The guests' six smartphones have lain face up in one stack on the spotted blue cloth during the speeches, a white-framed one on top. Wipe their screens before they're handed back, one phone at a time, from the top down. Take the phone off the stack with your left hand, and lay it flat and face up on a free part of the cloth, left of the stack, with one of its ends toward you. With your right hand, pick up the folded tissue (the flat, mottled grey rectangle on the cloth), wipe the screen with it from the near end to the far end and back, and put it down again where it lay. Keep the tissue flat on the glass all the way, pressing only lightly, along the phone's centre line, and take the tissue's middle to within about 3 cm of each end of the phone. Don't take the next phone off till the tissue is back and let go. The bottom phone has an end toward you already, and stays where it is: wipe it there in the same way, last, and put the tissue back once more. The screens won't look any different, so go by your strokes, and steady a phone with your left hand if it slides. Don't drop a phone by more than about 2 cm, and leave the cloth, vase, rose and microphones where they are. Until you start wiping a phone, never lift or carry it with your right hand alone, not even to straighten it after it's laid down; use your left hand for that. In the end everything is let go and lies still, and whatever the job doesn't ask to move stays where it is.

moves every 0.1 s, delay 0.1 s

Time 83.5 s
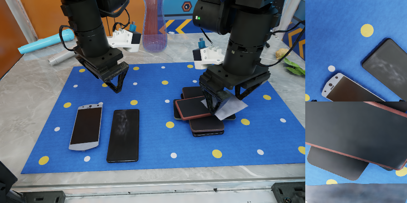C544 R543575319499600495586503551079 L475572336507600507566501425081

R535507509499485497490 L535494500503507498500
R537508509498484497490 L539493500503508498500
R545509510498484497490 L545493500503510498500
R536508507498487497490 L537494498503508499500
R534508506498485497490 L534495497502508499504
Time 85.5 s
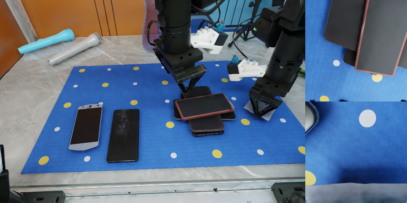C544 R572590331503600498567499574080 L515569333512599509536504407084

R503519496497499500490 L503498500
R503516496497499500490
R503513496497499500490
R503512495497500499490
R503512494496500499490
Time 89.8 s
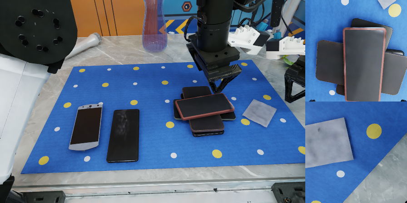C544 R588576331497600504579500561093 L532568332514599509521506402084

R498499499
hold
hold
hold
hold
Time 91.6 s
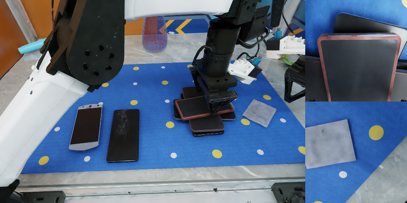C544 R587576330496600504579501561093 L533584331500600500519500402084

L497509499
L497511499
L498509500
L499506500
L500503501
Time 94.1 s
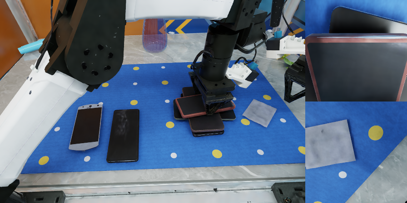C544 R587576330496600505579501561093 L533582332501600502521502402068

L479474506499488501490
L469485510498481503490
L462494516498475503490
L460500520498472502490
L463503520499471500490
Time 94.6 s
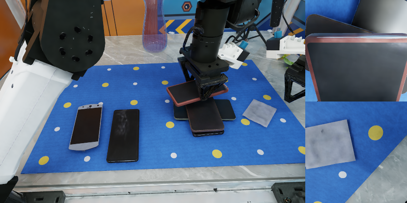C544 R587576330496600505579501561093 L522577334497600499540500408068

L469502521501472498490
L472501521502472497490
L473500522502472497490
L472501522502472498490
L471502523501472498490
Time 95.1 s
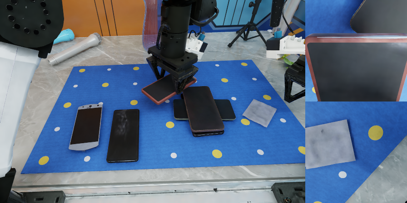C544 R587576330496600505579501561093 L507577341497600498569501428068

R490502501504496503500 L470503522501472498490
R480505501507493506500 L469503521501471498490
R469508503511489510500 L469502521501471499490
R460508506514486513500 L469501521502472499490
R460511509515486514500 L469502521502472499490
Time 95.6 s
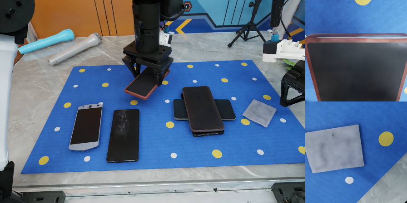C544 R581579328490599511574500567093 L493578348498600498590501457068

R462513510516486515500 L467503520501472499490
R472519512512490512500 L469505520501472499490
R479523512509494508500 L471507519501472500490
R486515513506496505500 L481517514501480500490
R490508512504498504500 L489524509501488500490
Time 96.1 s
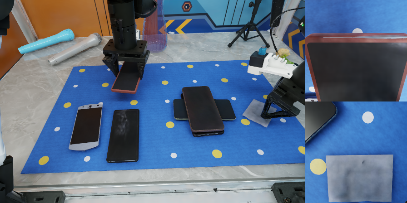C544 R573587328478596518566501575093 L480580354499600498600501490068

R492501511503499503500 L495527506501495500490
R493500507502499503500 L498521507502497499490
R493500504501499503500 L501519508
R494500503500499503500 L500518507
R494501502 L500518506
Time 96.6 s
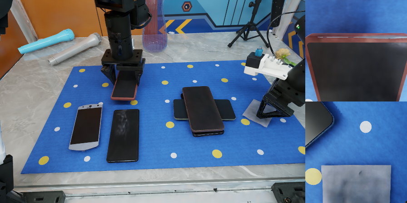C544 R572588330476595521565499576093 L479587354499600499600501494068

R496500501 L499517505
R498499501 L499517505
L498518504
L498519503
L497519502
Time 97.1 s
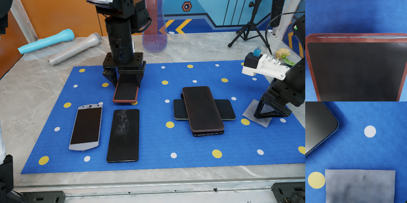C544 R571588330474594521565501576093 L479590355501600501600500494068

L497517502497499502490
L497516502497499502490
L497515502497499502490
L497515502497499502490
L497515502497499502490
L497515502497499502490
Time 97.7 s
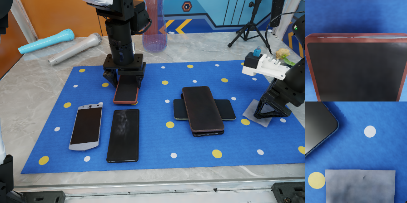C544 R571588330474594521565501576093 L479592355500600500600500494068

L498512502
L500505502
L501499503
L502497503
L501497502
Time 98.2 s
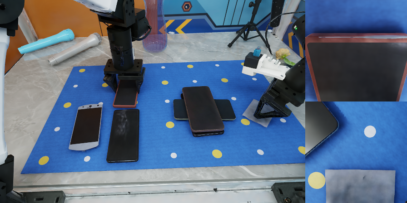C544 R571588330474594521565501576093 L479595355499600498600501495068

L501498501
hold
hold
L500499500500500500514
L500499500500500500508
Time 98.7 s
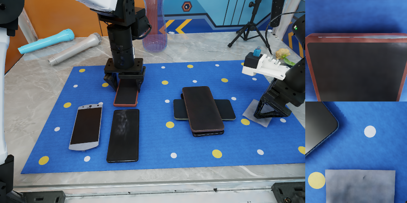C544 R571588330474594521565501576093 L479594356499600499600501495070

L500499499500500500505
L499500498
L499501498
L499501498
L499501498
R501506501 L499492498
R502512502500501500500 L499483498
R502512502 L499472499
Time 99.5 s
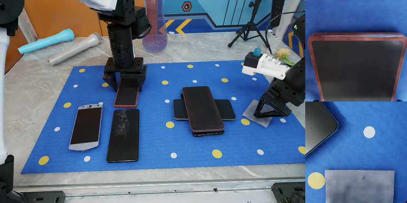C544 R571588331474594521565500576093 L479594356499600498600501495076

R502511500 L500465500
R501510497 L499464499
R501510495 L498467497
R501510495 L498476496
R501510494 L498480496
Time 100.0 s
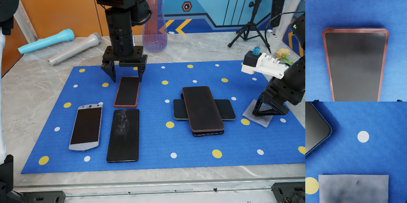C544 R571589332474594523565499576093 L479584357500600499600500495076

R501508495 L498482496
R500504497 L498481497
L499481498
L499480499
L499480499
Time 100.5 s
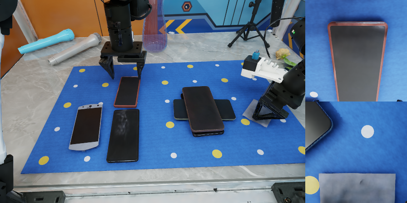C544 R571590331475594521565501576093 L479581356499600498600501495076

L499481499
L499484498
L499487499
L499489499
L500489500
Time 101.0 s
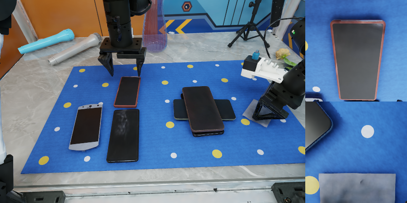C544 R571591331475594521565501576093 L479579356499600497600501495076

L500489500
L500489500
L500491500
L500494500
L500498500
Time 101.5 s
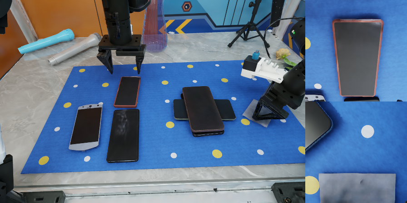C544 R571591331475594521565501576093 L479576356500600499600500495076

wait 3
R501504500
R500507500
R500510501
R501510502
R501509504
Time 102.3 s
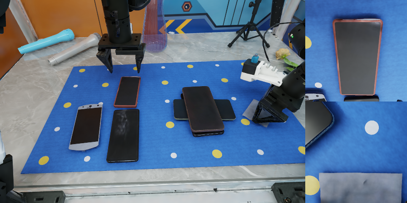C544 R571593330475595519565502576093 L479576356500600499600500495076

R501508505
R501506505
R501503505
R501502504
R501502502
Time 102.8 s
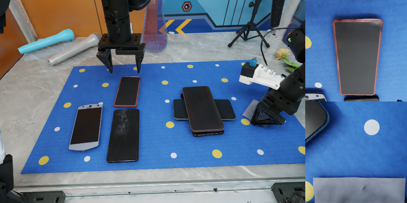C544 R571595331475594521565501576093 L479576356500600499600500495076

R501502502
R501502501
hold
hold
R500502499
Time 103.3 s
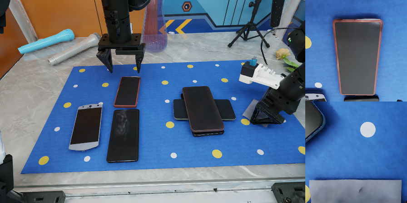C544 R571595331475594522566500576093 L479576356500600499600500495076

R500502498
R500501498
R500502498
R500501498
R500501498
R500501498499500500477
R500501498499500500477
R500501497499500500487
R499501497499499499491
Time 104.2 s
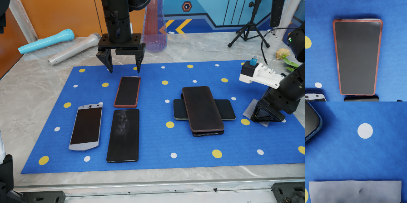C544 R571595332474594522566500575079 L479576356500600499600500495076

R499501497499499499492
R500501498499500499492
R501489498 L492500498
R501478498 L483500495501500500500
R498463499 L471499491501499500500
R495450504 L465494490503499500500
R493445508504501500490 L466489493505500499500
R479459506503505500490 L466489494506500499500
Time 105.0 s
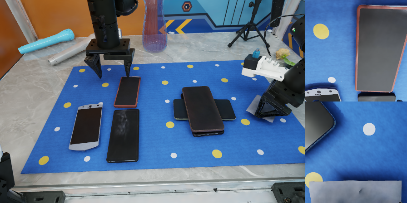C544 R570584332475594521565500576078 L467576352499600498600501499076

R467475504501509501490 L464493493506501499500
R458485505500512501490 L462495492505501500500
R472485510502514501490 L473495495505502500500
R472484517504516501490 L474495496505502500500
R467484521506517501490 L471496495505502501500
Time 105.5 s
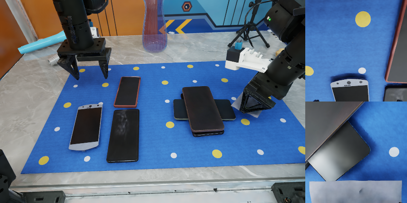C544 R558583329478596517570504572078 L456575348501600501600499501076

R456484523507516502490 L463496491505501501500
R467484522508515503490 L471495495504501501500
R467482524508516503490 L473495495505502501500
R462482525508517503490 L472496494504503501500
R452482525508516504490 L466498490504502501500
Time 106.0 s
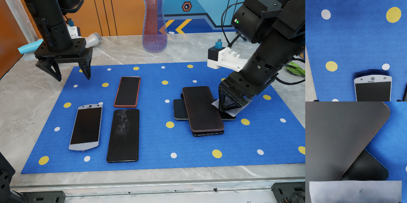C544 R545583330483597518578502563078 L444574345501600503600499503076

R463482523509514505490 L473496494504502501500
R464482522509515505490 L480497496504503501500
R460481522508516504490 L483498497503503501500
R449482523508515504490 L481499495503502501500
R460482520508513505490 L484498496503502501500
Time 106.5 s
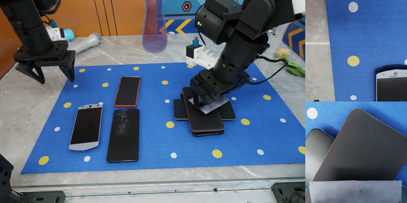C544 R530583333486597521585501553078 L434574342500600505600500504076

R463482519508514505490 L492498497503502501500
R460482519507515505490 L498498499502503500500
R450482520507515505490 L500500500
R461484516506512504490
R465484514505513504490
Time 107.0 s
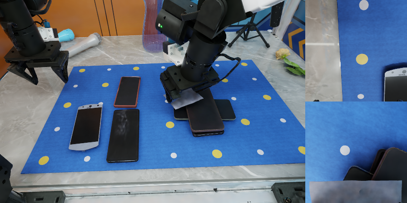C544 R514583336487596525590501543078 L432573342500600506600500503076

R463484514505514503490
R453484515505515503490
R463485511505512503490
R466485511505513503490
R466485511505514502490
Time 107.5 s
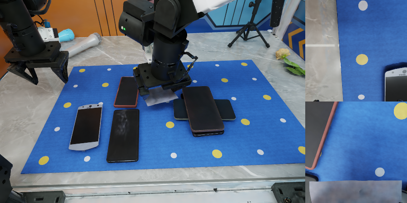C544 R502582338491596527595501531078 L432573342500600507600500502076

R455485514505514503490
R464486510505511503490
R469489508504511502490
R473490508504512502490
R470492509504511502490
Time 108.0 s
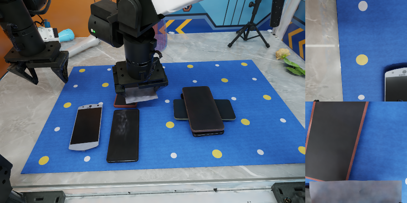C544 R488583340493596529598501519078 L432573342500600507600500502076

R472493507504510502490
R479491506504508501490
R487493506505506501490
R493495505505505501490
R495497505505503502490
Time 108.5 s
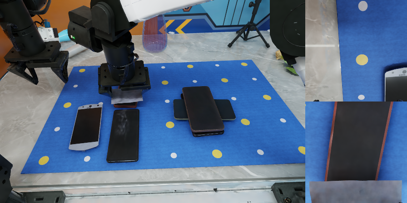C544 R481585341495596529599501512078 L432573342500600507600500502076

R495499505505502502490
R495502504504502501490
R494502505505502502490
R492502505505502502490
R493499505505501502490
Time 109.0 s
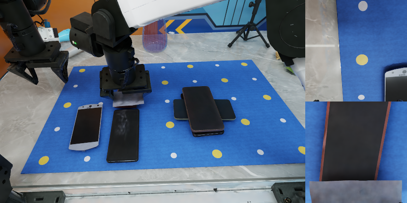C544 R481588341497596529599500511078 L432573342500600507600500502076

R492496505505501502490
R493494505505501502490
R493493505505501502490
R494493505505501502490
R494493505505501502490
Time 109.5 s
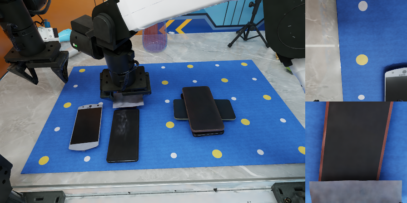C544 R481589341496595530599500511078 L432573342500600507600500502076

R494494504504501502490
R496494503503501502490
R497495503
R498496502
R499496501
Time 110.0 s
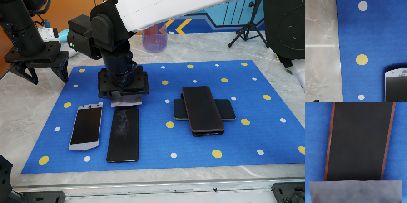C544 R480588342496594533599501510078 L432573342500600507600500502076

R499496501
R499497500
R499497500
R499497500
R499497500
R499497500
R499497500
R499497500
R499497500
R499497500
R499502500
R498506500
R498509499
R499510499
R500513498
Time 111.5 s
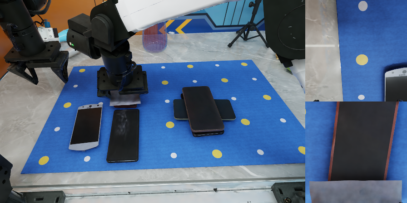C544 R478588343494594534599503510078 L432573342500600507600500502076

R502517497
R503520496
R503522495498500497490
R503521496498500497490
R503520496498500497490
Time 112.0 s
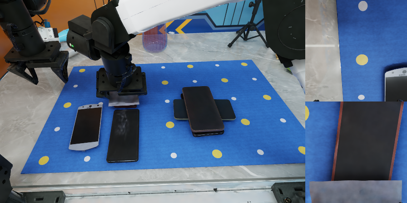C544 R477588343492593535599505510078 L432573342500600507600500502076

R504520496498500497490
R505520496498500496490
R506520495498500496490
R506520495497500496490
R506518496498500496490
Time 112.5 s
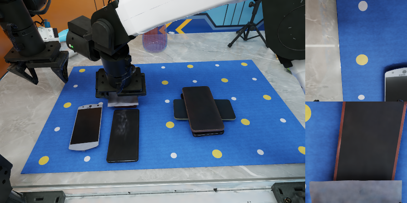C544 R478590342493594534599504510078 L432573342500600507600500502076

R504512498498500497490
R502504499
R501502499
R501502499
R501502499
R501502499
R501502499
R501502499
R501502499
hold
R502500512500501500490
R505499525500503500490
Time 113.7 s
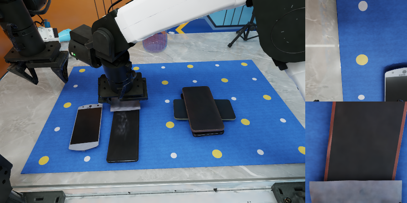C544 R478593342495594533600502510078 L432573342500600507600500502076

R505499529
R506500532
R507499529
R506500525
R505500525
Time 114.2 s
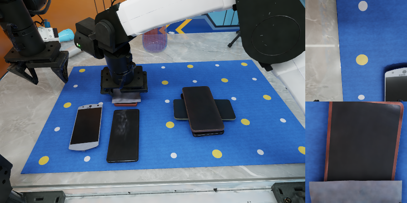C544 R479593351496594533600503506078 L432573342500600507600500502076

R506500525
R506500526
R507500527
R506500527
R507500527
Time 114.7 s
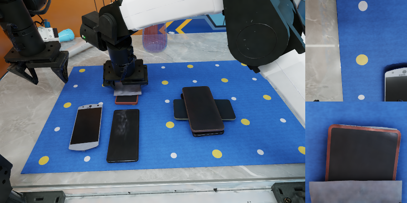C544 R479593359495594533600503506078 L432573342500600507600500502076

R507500526
R507500526
R507500526
R508500526
R508500524
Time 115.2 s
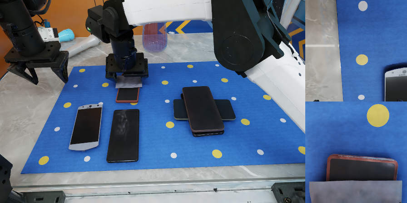C544 R479593368495594533600503506078 L432573342500600507600500502076

R508500523
R507500516
R507500510
R502492495501497500490
R497484484502496502490
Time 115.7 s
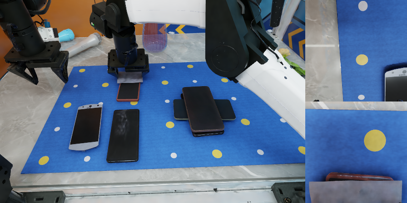C544 R479593373495594533600503507078 L432573342500600507600500502076

R497484477502496502490
R496485475502497501490
R492484475502497502490
R492484475502498503490
R493484474502499504490
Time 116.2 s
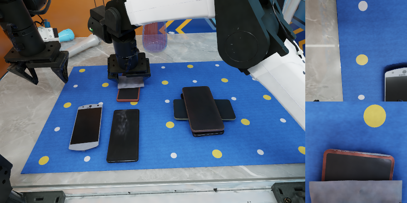C544 R480593365496594533599501510078 L432573342500600507600500502076

R494485474501500504490
R492484475501500504490
R493484475501500504490
R494485474501500504490
R494485473501500504490
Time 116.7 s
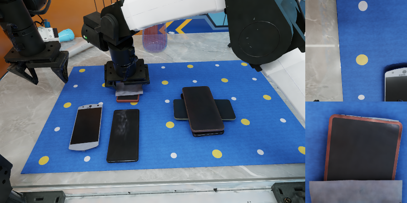C544 R480593355496594533599501510078 L432573342500600507600500502076

R493485473501500505490
R494485474501500504490
R494485473501500504490
R494485473501501504490
R495485473501501504490
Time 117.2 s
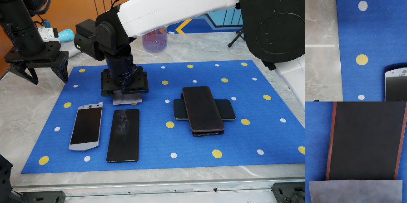C544 R479593347496594534599501511078 L432573342500600507600500502076

R495485473501501504490
R496485481501501504490
R497485489501500505490
R498473492500500504490
R498461490500500503490
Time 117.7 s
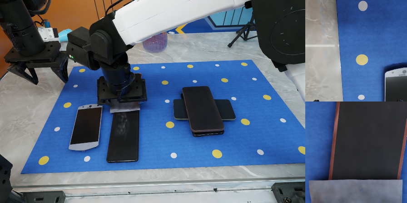C544 R478593341495594534599501510078 L432573342500600507600500502076

R497445488500500503504
R495430487501500503500
R495426489502500504490
R499428490502500503490
R505446492
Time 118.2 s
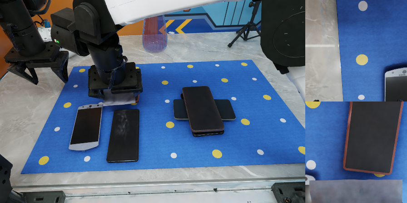C544 R475579337496595532599501511078 L432573342500600507600500502076

R507461494
R507472496
R503473498502501503490
R500473500503500505490
R498473501503500506490
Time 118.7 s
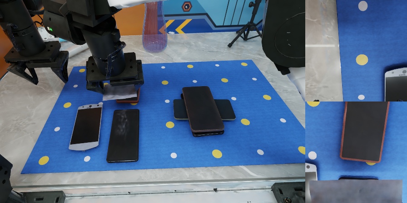C544 R478575335499595531599498510078 L432573342500600507600500502076

R497478501503500505490
R497489501502500503490
R498500501
R500505500
R501505501
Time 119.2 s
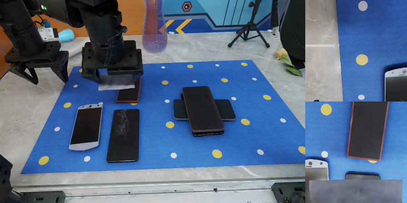C544 R477568335494594533599503510078 L432573342500600507600500502076

R502505501
R501505501
R501505500
R501505500
R501505500
R501505500
R501505500
R501504501
R500503501
R500503501
R500503500
R500503500
R499502501
hold
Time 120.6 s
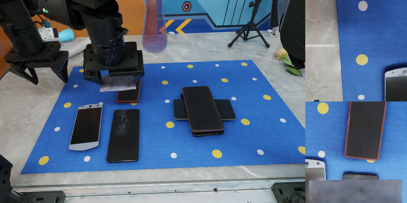C544 R478569335495594533599502510078 L432573342500600507600500502076

hold
hold
R499498501
R499498500
R507498500500498501490
R516499499500496500490
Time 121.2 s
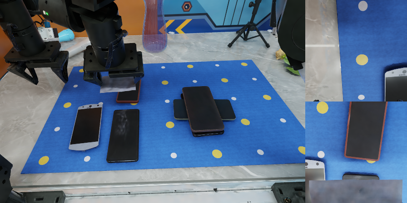C544 R478570335495594533599502510078 L432573342500600507600500502076

R530499498500493500490
R537490499501490503490
R533482502502490506490
R531482503503489507490 L505500499
R530488501502487507490 L511499499
